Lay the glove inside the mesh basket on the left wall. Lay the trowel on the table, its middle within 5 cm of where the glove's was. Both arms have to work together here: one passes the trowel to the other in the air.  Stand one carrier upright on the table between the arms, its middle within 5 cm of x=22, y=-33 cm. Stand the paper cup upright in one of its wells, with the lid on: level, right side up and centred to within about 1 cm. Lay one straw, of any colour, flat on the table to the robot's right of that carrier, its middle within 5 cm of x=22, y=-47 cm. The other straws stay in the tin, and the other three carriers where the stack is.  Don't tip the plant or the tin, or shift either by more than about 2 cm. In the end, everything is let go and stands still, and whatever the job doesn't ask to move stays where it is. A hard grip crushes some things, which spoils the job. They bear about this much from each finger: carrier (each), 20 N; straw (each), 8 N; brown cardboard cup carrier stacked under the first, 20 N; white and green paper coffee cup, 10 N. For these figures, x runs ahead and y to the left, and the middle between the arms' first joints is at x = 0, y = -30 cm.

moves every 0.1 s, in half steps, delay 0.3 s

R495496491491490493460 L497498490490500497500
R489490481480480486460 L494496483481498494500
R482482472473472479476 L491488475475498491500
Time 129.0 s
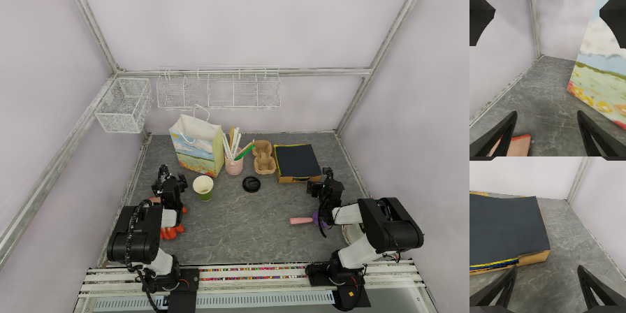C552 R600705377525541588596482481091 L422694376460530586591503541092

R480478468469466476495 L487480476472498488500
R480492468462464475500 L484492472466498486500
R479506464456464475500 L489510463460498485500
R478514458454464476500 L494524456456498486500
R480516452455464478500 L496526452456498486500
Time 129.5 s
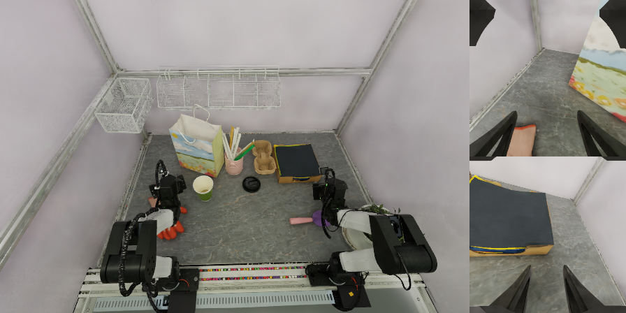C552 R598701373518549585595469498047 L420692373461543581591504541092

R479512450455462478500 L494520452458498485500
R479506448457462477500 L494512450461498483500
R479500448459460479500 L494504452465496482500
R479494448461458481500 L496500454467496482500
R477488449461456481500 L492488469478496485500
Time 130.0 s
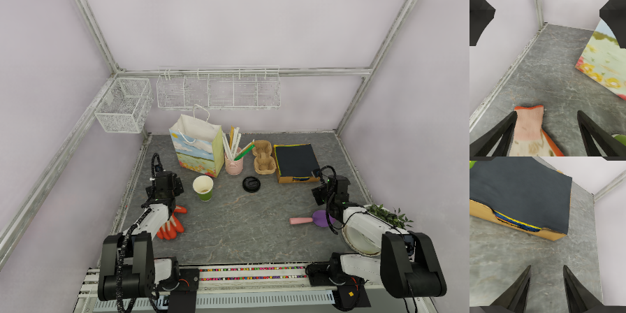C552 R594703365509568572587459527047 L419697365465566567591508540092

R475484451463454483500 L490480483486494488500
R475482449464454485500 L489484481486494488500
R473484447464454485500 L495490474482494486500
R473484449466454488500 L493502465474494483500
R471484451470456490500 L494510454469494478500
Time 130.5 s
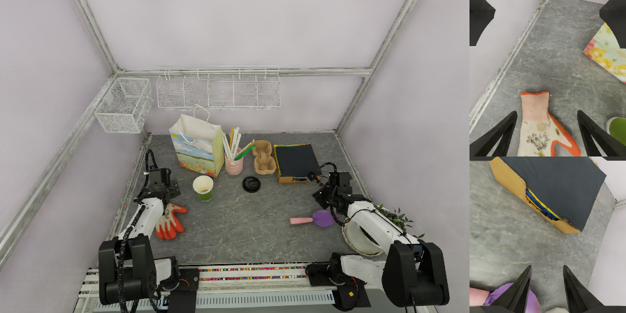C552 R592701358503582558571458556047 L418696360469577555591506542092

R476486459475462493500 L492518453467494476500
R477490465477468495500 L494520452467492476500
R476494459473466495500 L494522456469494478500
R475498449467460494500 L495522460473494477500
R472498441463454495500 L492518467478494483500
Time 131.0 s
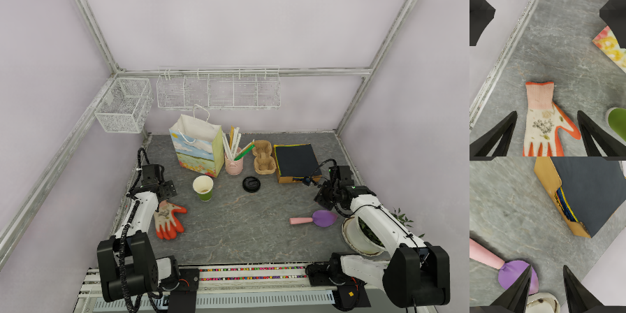C552 R588697352498589546553462576047 L416698354476588541589503545092

R471498435461450495500 L490514473482494486500
R469498433461448497500 L492504485489496491500
R469498429461448497500 L491496495496498497500
R467502430462450501500 L494492499
R469502431464454503500 L494492499
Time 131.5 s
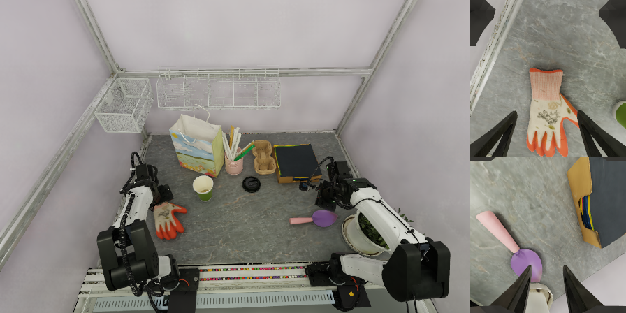C552 R585696346493595529530474592047 L414703349484594529587500550092

R474502441468462504500 L496492499
R477502447472468504500 L496492499
R480500452474472505500 L496490501
R482500456476476505500 L496492501
R484498456476478505500 L496494499
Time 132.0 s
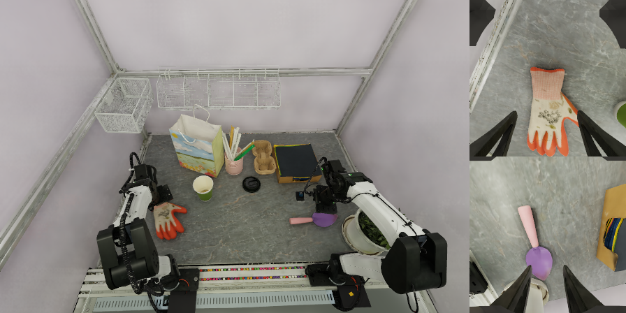C552 R580697338489599513506488599047 L414703349484594528587500550092

R482498458478480503500 L497498496
R485496462480484503500 L499502494
R488498471484490502500
R489498481488496502500
R492498483488498504500
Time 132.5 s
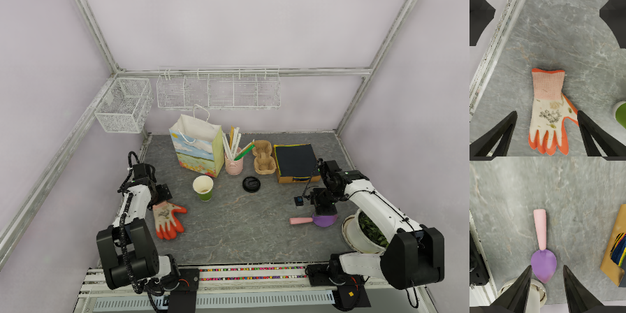C552 R578697335487599505494494600047 L413701349484595528587500550092

R492496483488498504500
R494496485490500503500
R494496483490500503500
R494496483490500503500
R494496483490500503500
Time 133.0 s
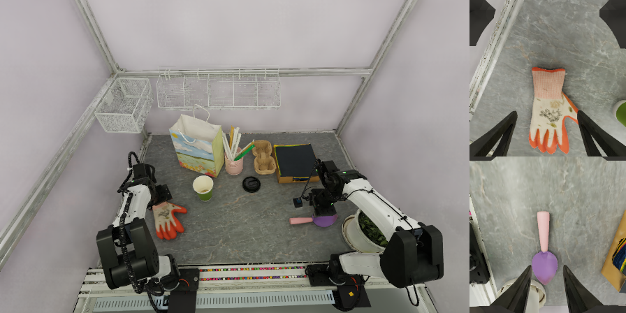C552 R578697335487599503492496600047 L413702349484595528587500550092

R496496482490498501500
R498498486492500501500
R498500488494500501500
R499500492
hold
hold
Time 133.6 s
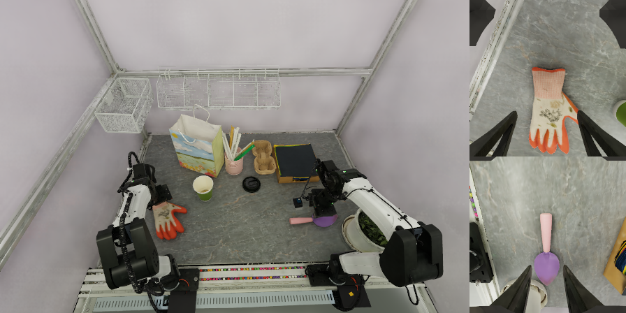C552 R577697333486599500492499600047 L413702349484595528587500550092

hold
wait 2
R503528504 L494526515
R505554505 L488552528
R505578505500498500500 L483572537
R506574503 L486564530
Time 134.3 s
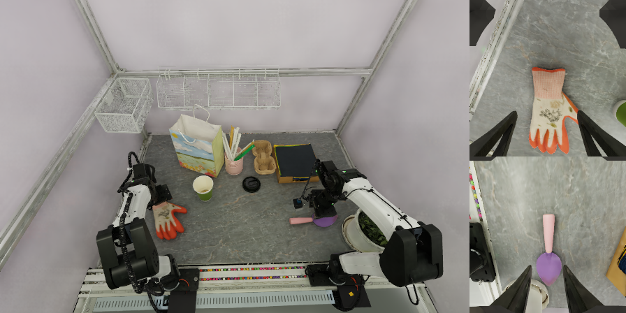C552 R577697332486599499492500600047 L413702349484595528587500550092

R504564514506496499500 L491548521504502501500
R503556522510498501500 L494534517506504503500
R503552522510498501500 L495528511504502501500
R502548516508498501500 L497532506502502502500
R502540512506498501500 L499532504
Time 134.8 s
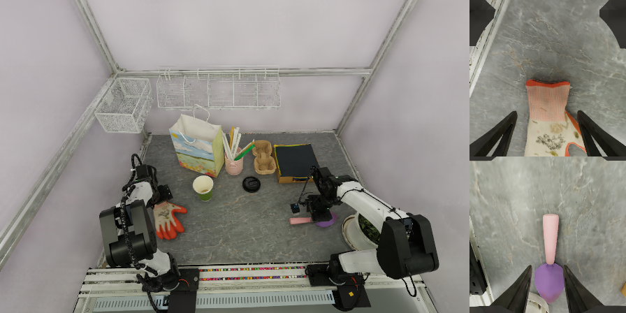C552 R577709333486599498491501600047 L410712355484595528587500550092

R503536508 L498532500
R503532504 L500532498
R502530500 L501532494
R502528498 L503532492
R501522496 L503526492
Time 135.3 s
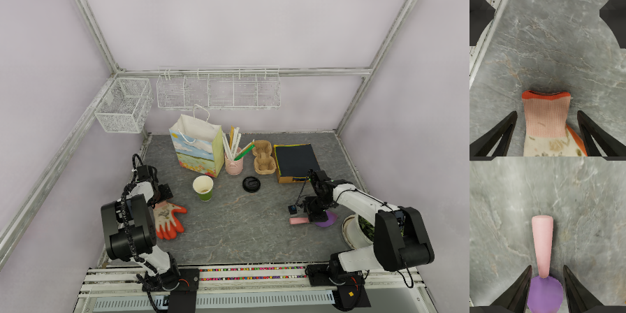C552 R576716335486599500491499600047 L409716358483594530587500549092

R505518491498500498500 L504522487
R506514485 L508518481496500499500
R506514485 L507518479
R506512485 L506516481
R507510489 L506514483
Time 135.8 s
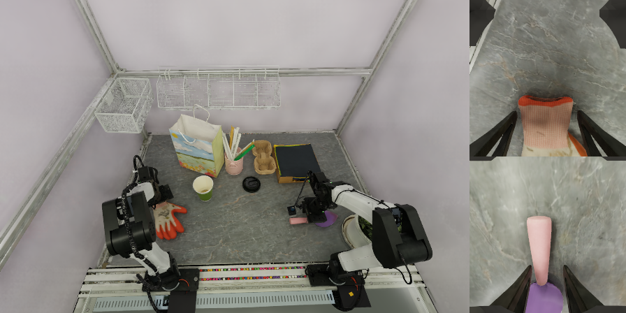C552 R576718335485599501491498600047 L409718358483594530587500549092

R505510491 L506514483
R505510491 L506514483
R505510491 L506514483
R505506493498500498460 L506510487496502499460
R504502497500500500460 L505506491498500498460
R504500501500500500473 L505508489498500498460
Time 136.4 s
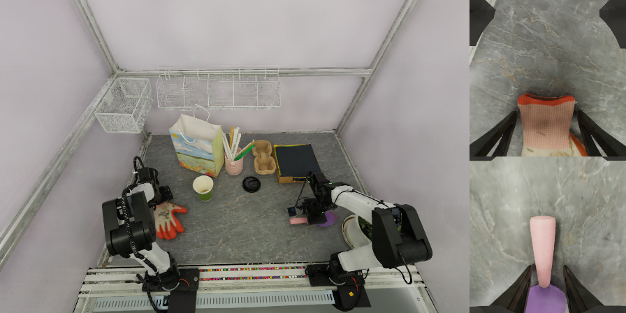C552 R576719333486599499491500600047 L409719357484594529587500549092

R502500500500500500480 L504508487496500499460
R502500500500498500480 L506510483494500499460
R502500500500500500480 L506514481492500497465
L506512481492500497469
L506512481492500499472
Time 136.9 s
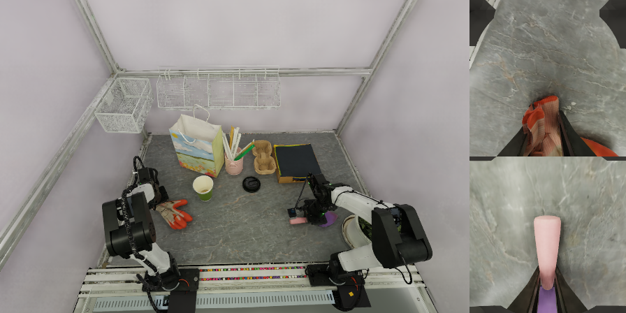C552 R576719333486599499491500600020 L409718358483593532587499549031

L506512481492500499473
L506512481492500497473
L506512481492500497490
L506514481492500497490
L506514481492500497490
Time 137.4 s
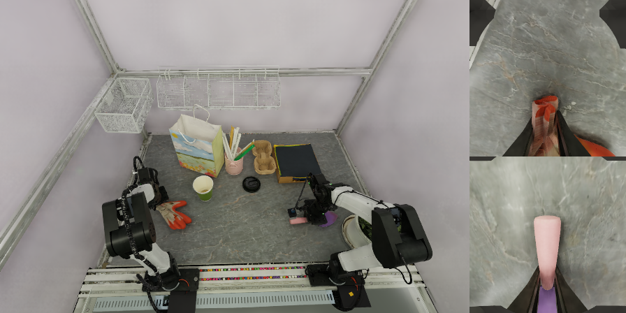C552 R577719333486599499490500600020 L409718358483593532587499549027

L508514481492500497490
L508516481492500497490
L508518481490500497490
L510518481489500495490
L510522481489500495476
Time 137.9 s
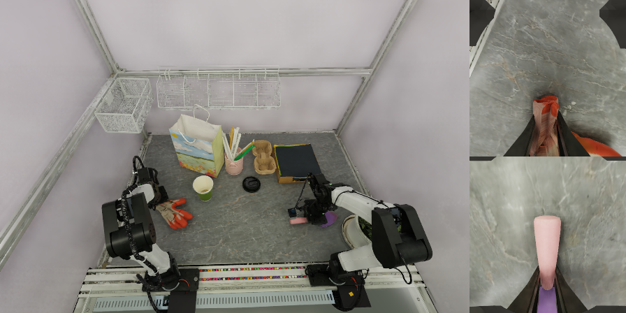C552 R577719333486599499491500600020 L408717358482593532587500549026

L512524480489500493478
L512524480489500493490
L512522480489500493489
L512522480489500495489
R504470499 L512510480489500495490
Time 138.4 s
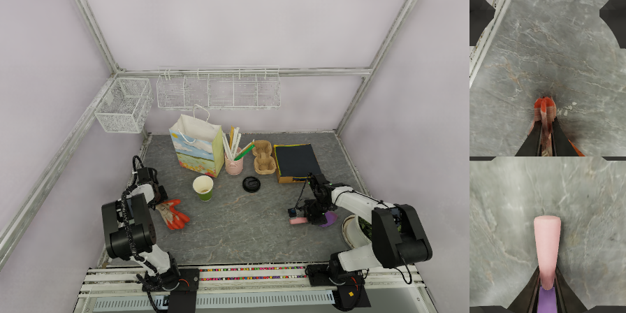C552 R577719333486599499491500600020 L408717358481593533587500549011

R508440501 L511498478489500495490
R508438501 L512498480489500495490
R499420510504500503490 L510488481489500495490
R492416503503500506490 L510478483491500495490
R488412500501500508490 L510472485491500495490
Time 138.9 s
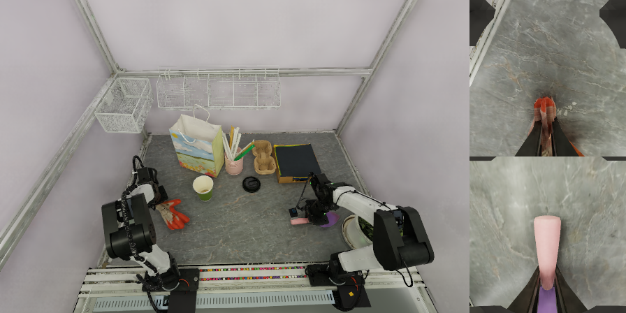C552 R578714333486599499491500600020 L408717358482593532587500549011

R460410501505506524490 L510448485494500497490
R432414501507510539490 L508422487496500497490
R409418502509514551490 L507394491
R396418510511518557490 L501370504508500501490
R391416518514518559490 L493360523523502505490
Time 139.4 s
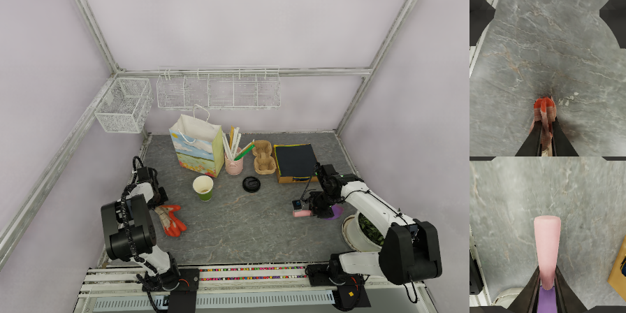C552 R575701334480598504494495600020 L410716353486596523587502549011

R391414528516520560490 L486362532531504508490
R388408535520520562490 L481362541540506513490
R386402539520518562490 L476354551546506514490
R382398536519514566490 L475342558553506517490
R379398532517508568490 L474334560557506519490
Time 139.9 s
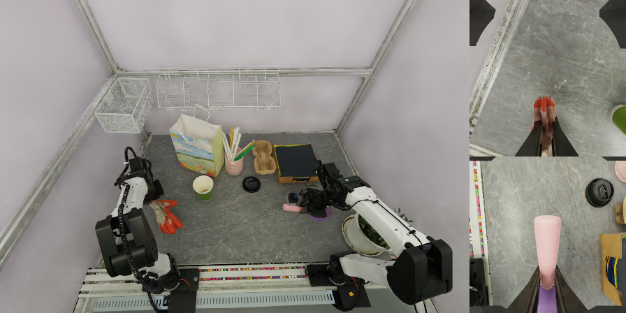C552 R559690334454588513506488599020 L410696354485594529587499549011

R374396527513502569490 L473330556557506519490
R404416521511498555490 L480364547546506516490
R404410521509494555490 L478358549548506516490
R413420515508490549490 L482358547548506516490
R412426509506486546490 L476340550555506519490
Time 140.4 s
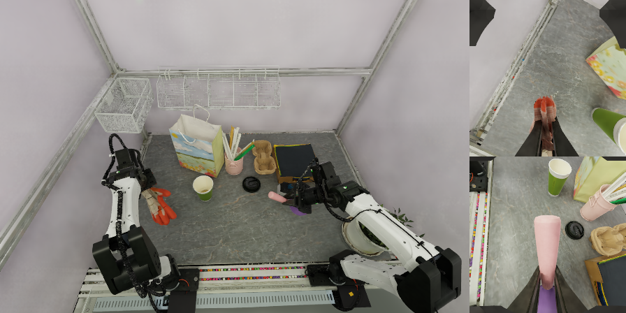C552 R540678338431569522516485598020 L406677360480585549588494547011

R435442509507488535490 L481358543549504518490
R444448507504488532490 L483362541547504518490
R442446506506486531490 L485356542549506520490
R434442505505482536490 L480340545553504521490
R444446505506486529490 L483354539549504520490
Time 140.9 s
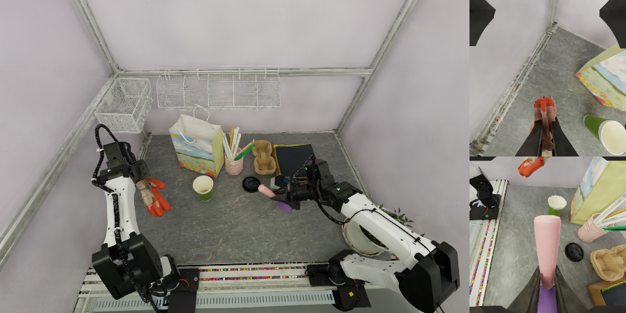C552 R530671339419556520516488598020 L403665364478577560589490545011

R444442505506486531490 L483346539551504522490
R452444504508488529490 L488364532547504518490
R444440505508484531490 L484348532551504522490
R440438506506484533490 L482332535555504523490
R448444505506486529490 L486344530551504522490
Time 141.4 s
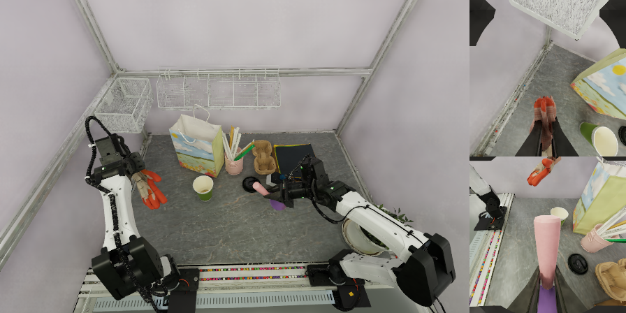C552 R523668339413547515512491599020 L401654368476568569589488543011

R446436503508484531490 L488334532553506521490
R456436502510486529490 L491356525547504520490
R448436503508484531490 L489342528551504522490
R442432504508482531490 L486332530553504523490
R450438503508484529490 L489348526549504522490
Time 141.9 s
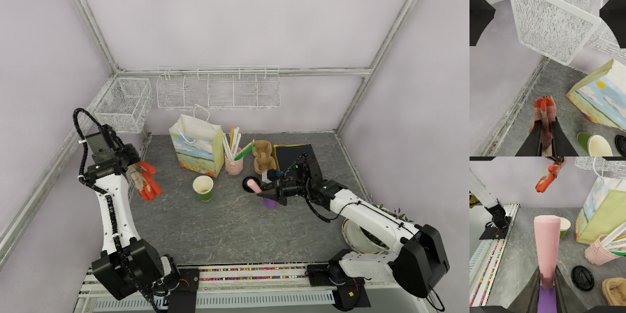C552 R517666340408539510509495599020 L398642371474557578590485540011

R446432501510482529490 L488340528551504524490
R454426502512486529490 L491364523545504520490
R446422503512482531490 L487348526549504522490
R442420504510480533490 L486332528554504525490
R450424505512482529490 L491344521550504524490
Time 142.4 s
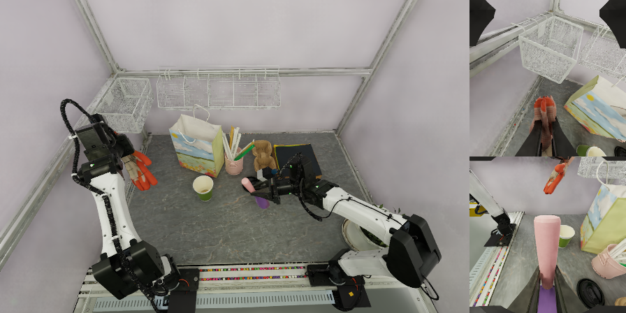C552 R511665340405532504504499600020 L396630374473545585592485537011

R448424501512482531490 L491336521552504526490
R458426499514484528490 L496354513545504522490
R447426499512480529490 L492340517550504526490
R441426500510478529490 L490328517554506529490
R451430498512480527490 L496342513550504528490
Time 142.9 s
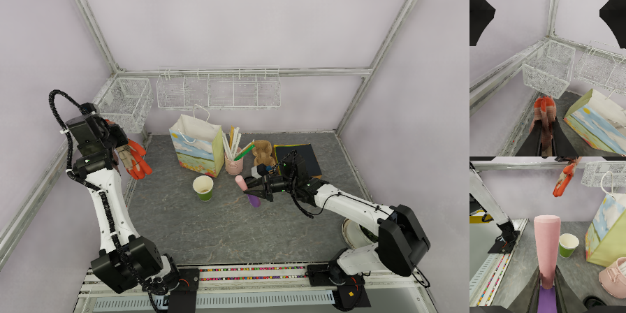C552 R504663340403524498498502600020 L393619379471533590593486535011

R451430496510480527490 L495334511552504529490
R463434495511484525490 L503352504546504526490
R451432498509480525490 L499334508550506530490
R461438497511482523490 L502354500546504526490
R451438498509478523490 L500340502550504530490
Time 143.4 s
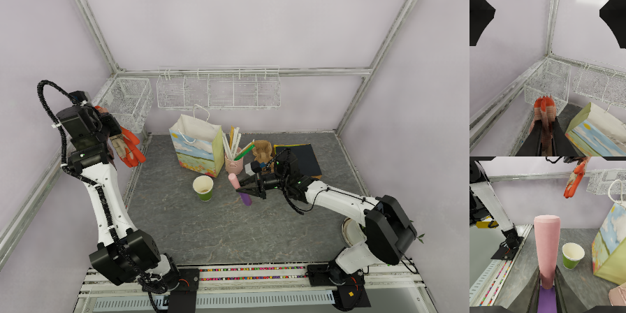C552 R497660341402518490491504599020 L390608383471520594594488532011

R449440495509476525490 L500330502553506531490
R455440494509480523490 L504340499548506530490
R469446492511484519490 L511360489542504527490
R469442492511484521490 L514362486542504527490
R459438495511482523490 L511352491544504529490
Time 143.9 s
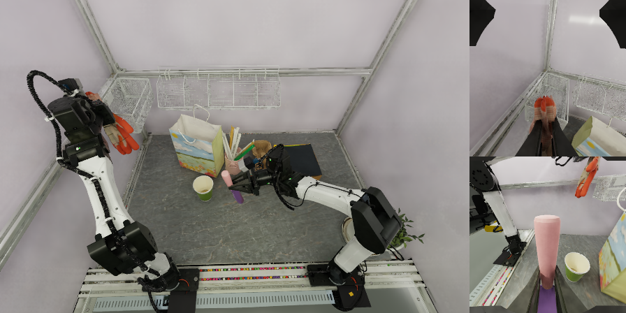C552 R490658342402512481482506598020 L386596388471506596595491529011

R451442496509480523490 L507346493546504530490
R457448494507480521490 L509354489546504528490
R465448493509482521490 L512364484542504527490
R471446492509484521490 L516370480540504525490
R473448491511486519490 L517372478537504523490
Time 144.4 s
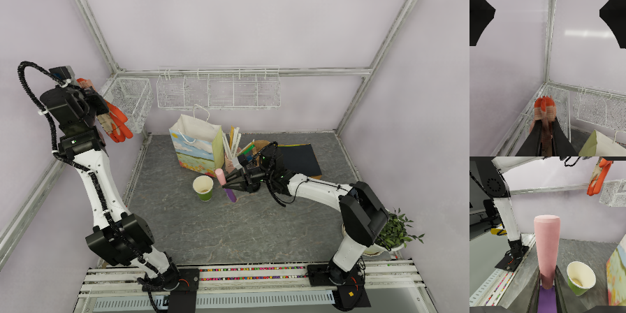C552 R484657342404507475475507597020 L384588391472496596596494528011

R477450491510488517490 L519382473535502522490
R479458495512492515490 L519394473533502520490
R479466497512494513490 L517404474528502516490
R476470501512494513490 L515408476526500517490
R476474501511496511490 L515410476526500515490
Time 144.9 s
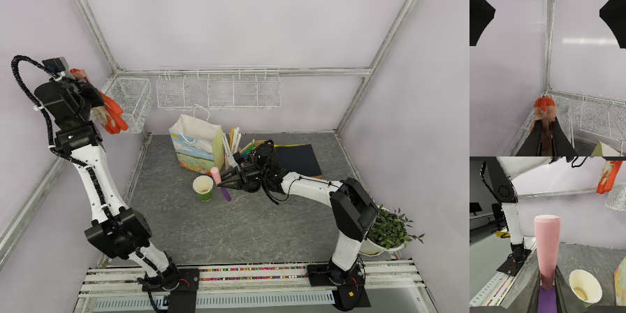C552 R482655342405503470471507595020 L383583393473489596596496527011

R480470501511496511490 L517414474526500515490
R484466498512496513490 L518414471526500515490
R486464498512496513490 L520414471526500515490
R486466498512496513490 L520414471524500515490
R486466498512496513490 L520414471524502515490
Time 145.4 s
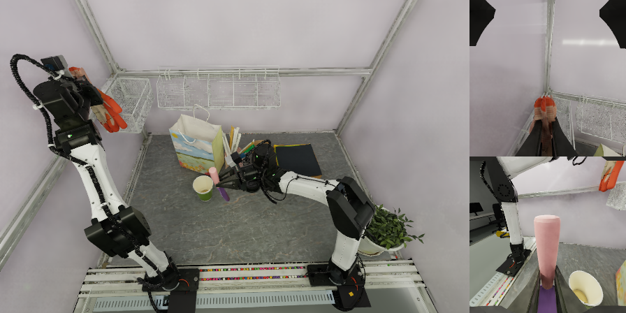C552 R480656343405504470470508595020 L382582394473488596596496527011

R486466498512496513490 L519418473524502515490
R487470496511496511490 L516438480520502512490
R494478497507498507490 L508462487513500508490
R498488498 L507476489509500505490
L505484491
L503490494
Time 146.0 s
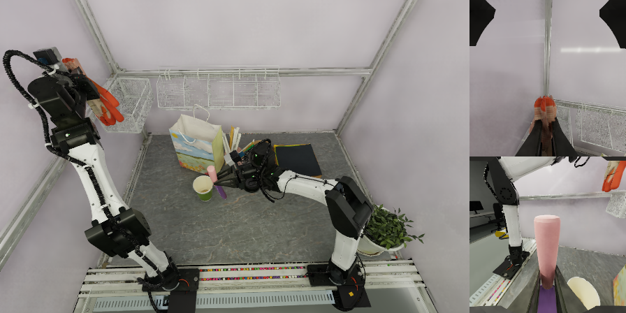C552 R478652342405501468468502595020 L384573391474479594596499526010

L503496494
L503498496
L503500496
L503500496
L504500497
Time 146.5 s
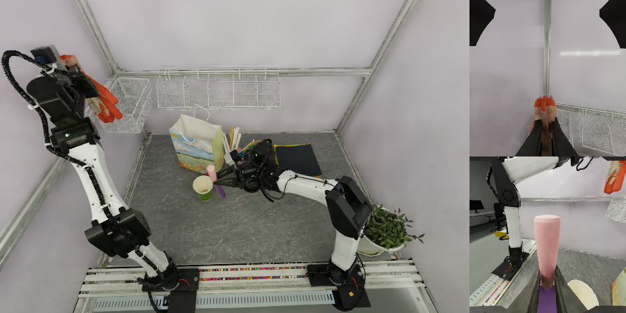C552 R478651342405500468468501595020 L384571391474476594597500526010

hold
L500506502
L499508504
L499508504
L499508504
L499508504
